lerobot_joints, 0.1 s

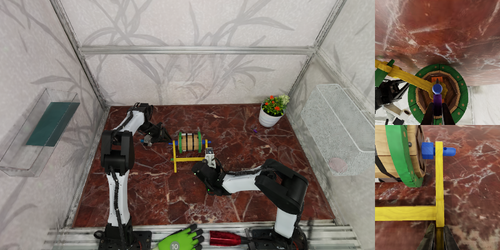R joints 54 108 48 9 42 39, 324 -45 29, 81 -1 -58, 1 -100 2, 10. L joints -5 131 107 -64 44 -97, 434 147 77, -5 -70 -71, 100 0 -7, 10. Camera -124 66 885, 63 -1 -78, -1 -100 1
{"right_j1.pos": 53.7, "right_j2.pos": 107.9, "right_j3.pos": 47.6, "right_j4.pos": 8.6, "right_j5.pos": 41.6, "right_j6.pos": 38.8, "right_grip.pos": 11, "left_j1.pos": -4.8, "left_j2.pos": 131.2, "left_j3.pos": 106.8, "left_j4.pos": -64.4, "left_j5.pos": 44.5, "left_j6.pos": -97.0, "left_grip.pos": 10}

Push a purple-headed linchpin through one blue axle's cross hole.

{"right_j1.pos": 53.7, "right_j2.pos": 107.9, "right_j3.pos": 47.6, "right_j4.pos": 8.6, "right_j5.pos": 41.6, "right_j6.pos": 38.9, "right_grip.pos": 6, "left_j1.pos": -4.8, "left_j2.pos": 131.2, "left_j3.pos": 106.8, "left_j4.pos": -64.4, "left_j5.pos": 44.5, "left_j6.pos": -97.0, "left_grip.pos": 6}
